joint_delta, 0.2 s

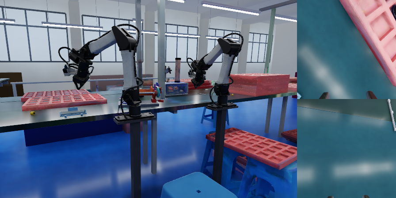R joints -1 76 40 -13 21 -13, 338 -376 109, 60 -37 -71, -7 -91 42, 29. L joints 40 93 72 -37 15 -23, 340 540 155, 55 14 -82, 74 -55 40, 37. Camera -882 649 288, 89 -42 -18, -43 -90 0

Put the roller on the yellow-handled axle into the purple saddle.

R421518473604456517501 L542526490593431568501
